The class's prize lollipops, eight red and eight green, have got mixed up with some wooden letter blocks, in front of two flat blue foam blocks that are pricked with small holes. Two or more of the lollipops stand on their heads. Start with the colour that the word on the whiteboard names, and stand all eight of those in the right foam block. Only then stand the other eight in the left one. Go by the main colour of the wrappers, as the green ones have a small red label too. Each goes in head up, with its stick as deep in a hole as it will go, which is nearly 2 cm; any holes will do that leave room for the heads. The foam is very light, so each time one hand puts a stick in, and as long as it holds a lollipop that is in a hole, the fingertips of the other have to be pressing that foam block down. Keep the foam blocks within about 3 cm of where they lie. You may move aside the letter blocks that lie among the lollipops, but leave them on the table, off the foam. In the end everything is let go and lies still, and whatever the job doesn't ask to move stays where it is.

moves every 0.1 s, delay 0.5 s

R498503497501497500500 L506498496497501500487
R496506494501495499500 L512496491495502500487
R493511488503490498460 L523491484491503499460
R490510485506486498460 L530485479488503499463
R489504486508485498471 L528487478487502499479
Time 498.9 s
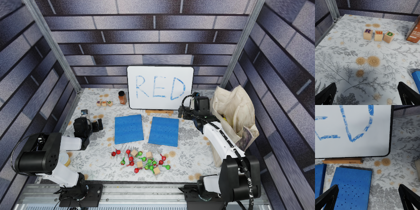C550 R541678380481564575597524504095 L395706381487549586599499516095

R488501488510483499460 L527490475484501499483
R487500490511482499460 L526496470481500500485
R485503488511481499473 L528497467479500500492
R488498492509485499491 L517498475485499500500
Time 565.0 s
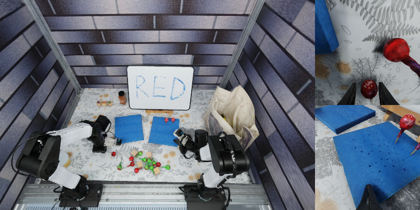C550 R523717353431550552559498581000 L418720338497600500507500400036

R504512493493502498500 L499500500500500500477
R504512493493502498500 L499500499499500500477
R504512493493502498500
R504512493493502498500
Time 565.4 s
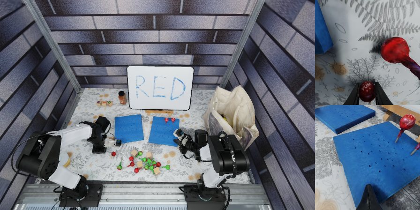C550 R523717353431550552559498581000 L418721337496600499507500400025

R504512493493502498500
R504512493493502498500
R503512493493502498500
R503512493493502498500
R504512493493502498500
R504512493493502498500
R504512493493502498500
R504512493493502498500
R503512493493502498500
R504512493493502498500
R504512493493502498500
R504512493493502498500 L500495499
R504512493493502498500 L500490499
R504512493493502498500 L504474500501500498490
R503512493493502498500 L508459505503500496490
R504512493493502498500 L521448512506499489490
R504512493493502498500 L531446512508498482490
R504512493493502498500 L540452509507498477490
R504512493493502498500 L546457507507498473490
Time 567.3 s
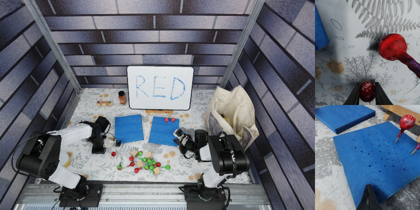C550 R523717353431550552559498581000 L417721336495600496508497400025

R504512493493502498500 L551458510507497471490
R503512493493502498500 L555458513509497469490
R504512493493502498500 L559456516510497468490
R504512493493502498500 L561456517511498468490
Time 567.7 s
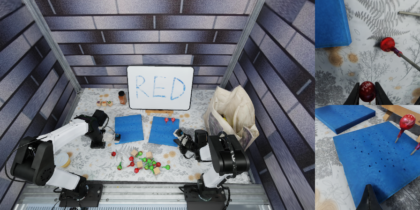C550 R523717353431550552559498581000 L421708340503600501508501400025

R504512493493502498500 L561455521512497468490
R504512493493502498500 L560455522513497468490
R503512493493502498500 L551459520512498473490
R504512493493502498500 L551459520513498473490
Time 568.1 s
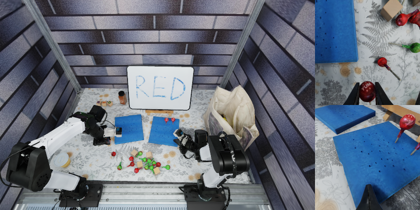C550 R523717353431550552559498581000 L432699341525597505512502401025

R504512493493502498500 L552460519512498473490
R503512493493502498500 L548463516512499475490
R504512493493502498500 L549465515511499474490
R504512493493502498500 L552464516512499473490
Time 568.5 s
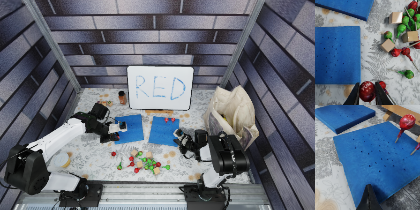C550 R523717353431550552559498581000 L445693345547588511516504401025

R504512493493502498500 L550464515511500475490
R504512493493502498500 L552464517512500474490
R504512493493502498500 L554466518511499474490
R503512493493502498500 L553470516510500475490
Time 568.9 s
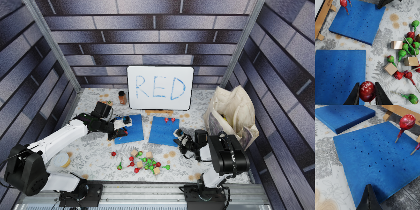C550 R523717353431550552559498581000 L456688349561577518520507402025

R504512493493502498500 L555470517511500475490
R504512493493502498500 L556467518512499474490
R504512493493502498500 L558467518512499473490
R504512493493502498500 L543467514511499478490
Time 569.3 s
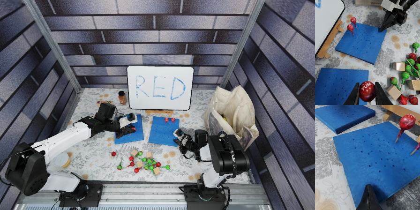C550 R523717353431550552559498581000 L468684352573565523523509403025

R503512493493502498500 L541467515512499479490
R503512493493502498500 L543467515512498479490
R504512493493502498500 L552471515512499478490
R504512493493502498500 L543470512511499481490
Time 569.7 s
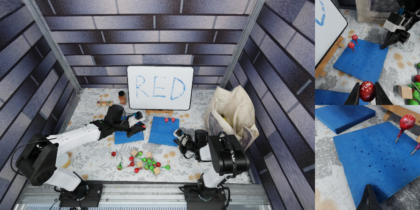C550 R523717353431550552559498581000 L482685356581552526526508404025

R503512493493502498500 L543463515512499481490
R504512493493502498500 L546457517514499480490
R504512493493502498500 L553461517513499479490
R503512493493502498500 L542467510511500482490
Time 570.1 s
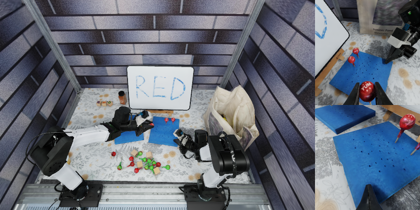C550 R523717353431550552559498581000 L493686360586541529529507404025

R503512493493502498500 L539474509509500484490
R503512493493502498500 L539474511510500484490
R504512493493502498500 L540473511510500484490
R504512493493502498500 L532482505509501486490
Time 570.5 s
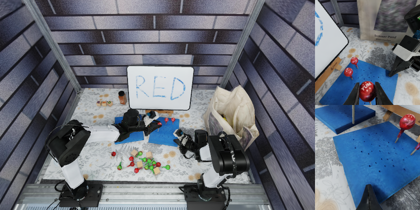C550 R523717353431550552559498581000 L504689364589533531531508405025

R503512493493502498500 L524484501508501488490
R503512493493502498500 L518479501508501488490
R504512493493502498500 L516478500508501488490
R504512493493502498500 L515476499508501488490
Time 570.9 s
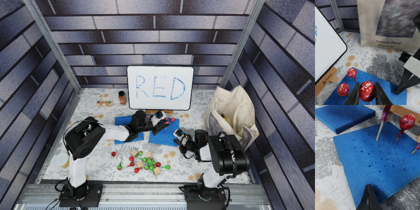C550 R523717353431550552559498581000 L514693367590527533532508406025

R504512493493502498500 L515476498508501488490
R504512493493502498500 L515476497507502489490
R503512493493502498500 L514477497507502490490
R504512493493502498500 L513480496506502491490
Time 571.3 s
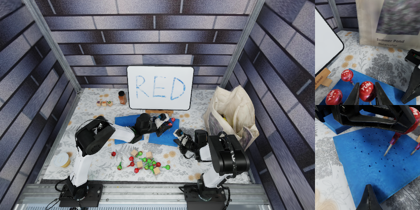C550 R523717353431550552559498581000 L518699369591526533532508406025

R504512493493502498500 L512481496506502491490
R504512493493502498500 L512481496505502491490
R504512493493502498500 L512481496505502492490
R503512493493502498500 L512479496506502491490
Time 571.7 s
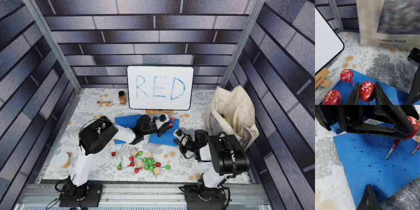C550 R523717353431550552559498581000 L519701369591523534533509406025

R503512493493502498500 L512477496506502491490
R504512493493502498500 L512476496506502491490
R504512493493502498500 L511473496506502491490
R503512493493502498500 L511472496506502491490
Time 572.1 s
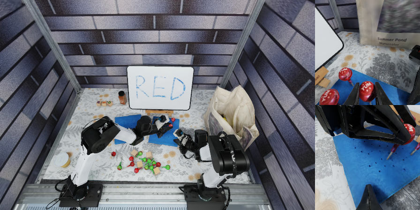C550 R523717353431550552559498581000 L519703369591523534533509406025

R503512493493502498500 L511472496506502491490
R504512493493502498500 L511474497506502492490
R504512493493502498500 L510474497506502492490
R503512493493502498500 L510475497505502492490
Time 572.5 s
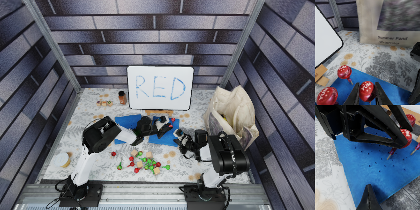C550 R523717353431550552559498581000 L519705369591523534533509406025

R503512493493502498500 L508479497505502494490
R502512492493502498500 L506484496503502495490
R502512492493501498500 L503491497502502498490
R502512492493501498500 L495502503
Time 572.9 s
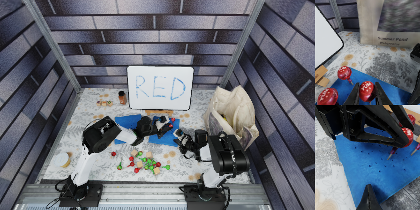C550 R524717353431550552559498581000 L519704369591522535534509406025

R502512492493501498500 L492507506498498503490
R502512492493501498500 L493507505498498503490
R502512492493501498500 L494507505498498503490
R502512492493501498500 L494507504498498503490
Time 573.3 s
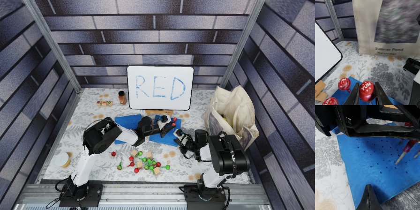C550 R524717354431550552560498580000 L523697367594512533532512406025

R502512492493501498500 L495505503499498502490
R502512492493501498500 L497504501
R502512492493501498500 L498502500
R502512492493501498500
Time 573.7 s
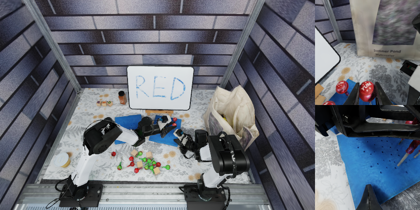C550 R524717354431550552560498580000 L524696367594512532531512406025

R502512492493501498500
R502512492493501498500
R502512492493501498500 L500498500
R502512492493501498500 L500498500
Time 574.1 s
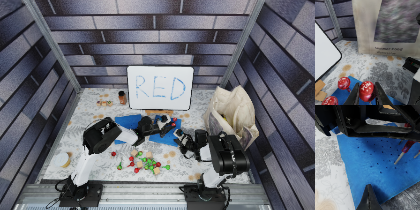C550 R524717354431550552560498580000 L523698368593514533532511406025

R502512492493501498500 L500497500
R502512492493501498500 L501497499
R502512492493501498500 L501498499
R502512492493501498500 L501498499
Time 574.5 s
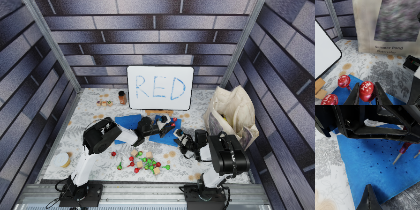C550 R524717354431550552560498580000 L522699368593515533532511406025

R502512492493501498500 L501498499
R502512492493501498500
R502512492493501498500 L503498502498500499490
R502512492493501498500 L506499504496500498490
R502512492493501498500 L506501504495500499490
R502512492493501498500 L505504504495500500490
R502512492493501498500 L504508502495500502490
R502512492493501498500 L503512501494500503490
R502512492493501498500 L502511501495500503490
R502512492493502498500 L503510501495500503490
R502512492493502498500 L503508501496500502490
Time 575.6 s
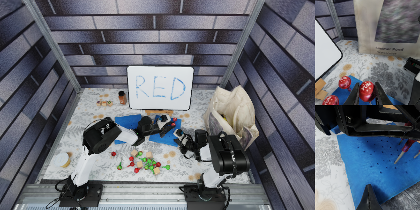C550 R524717354431550552560498580000 L523698368593514534533509406025

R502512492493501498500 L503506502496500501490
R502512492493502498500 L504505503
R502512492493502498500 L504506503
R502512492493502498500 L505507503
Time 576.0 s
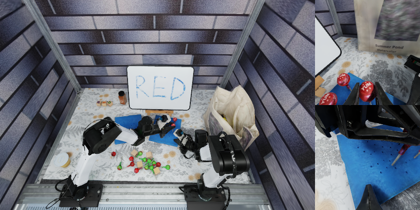C550 R524717354431550552560498580000 L522700368593517533533507406025

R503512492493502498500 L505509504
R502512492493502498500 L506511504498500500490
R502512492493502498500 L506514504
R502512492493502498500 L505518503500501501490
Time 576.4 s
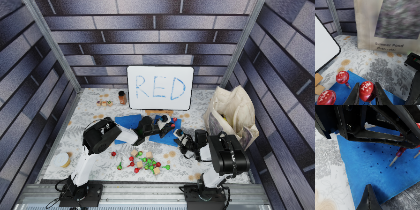C550 R524717354431550552560498580000 L522701368592519533532506406025

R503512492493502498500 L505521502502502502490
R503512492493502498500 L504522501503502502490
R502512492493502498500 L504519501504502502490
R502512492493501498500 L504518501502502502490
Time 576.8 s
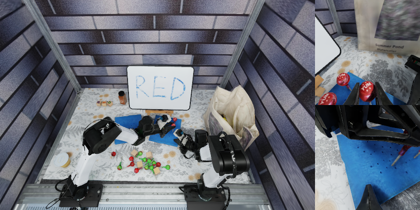C550 R524717354431550552560498580000 L523700368593518533533507406025

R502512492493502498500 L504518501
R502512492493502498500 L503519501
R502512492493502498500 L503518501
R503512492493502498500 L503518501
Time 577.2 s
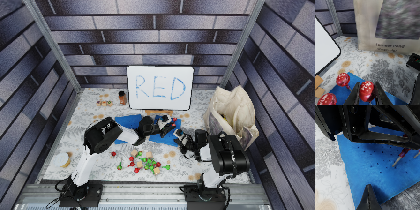C550 R524717354431550552560498580000 L523701369593517533532509406025

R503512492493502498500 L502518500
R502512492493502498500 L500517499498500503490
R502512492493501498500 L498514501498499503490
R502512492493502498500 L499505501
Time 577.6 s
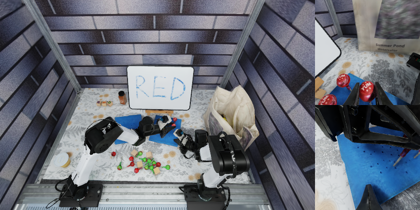C550 R524717354431550552560498580000 L523701369593516533532511406025

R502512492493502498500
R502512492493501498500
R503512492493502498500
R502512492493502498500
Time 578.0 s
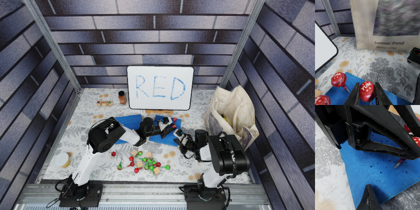C550 R524717354431550552560498580000 L524704368593517531530511405025

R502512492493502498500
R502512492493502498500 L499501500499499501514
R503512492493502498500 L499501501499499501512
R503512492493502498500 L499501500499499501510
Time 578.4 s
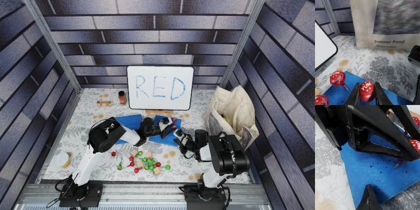C550 R524717354431550552560498580000 L524705368593518531530511405025

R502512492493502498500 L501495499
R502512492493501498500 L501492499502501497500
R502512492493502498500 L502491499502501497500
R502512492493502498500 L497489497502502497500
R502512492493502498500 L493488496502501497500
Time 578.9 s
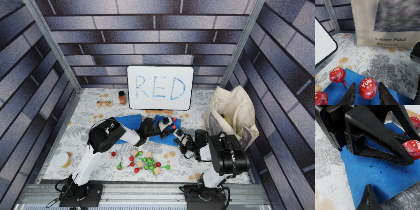C550 R524717354431550552560498580000 L524707369592521532531510405036

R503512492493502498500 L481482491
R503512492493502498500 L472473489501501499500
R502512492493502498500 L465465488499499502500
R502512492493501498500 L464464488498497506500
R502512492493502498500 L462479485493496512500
